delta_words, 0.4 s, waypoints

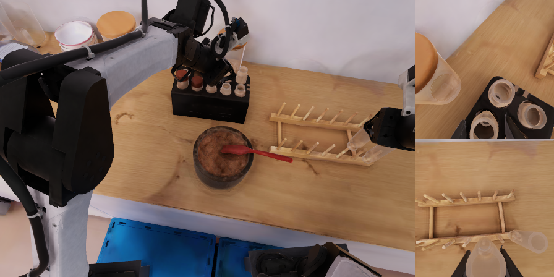R 362 384 234, 13 81 57, 98 -2 -19, 29. L 68 441 435, 65 68 35, 46 1 -89, 37. Camera 556, 3 89 46, 100 -4 0

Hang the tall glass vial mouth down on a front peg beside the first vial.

R down 15 away 2 tipaway 0 close 6 L right 0 tipaway 0 close 2
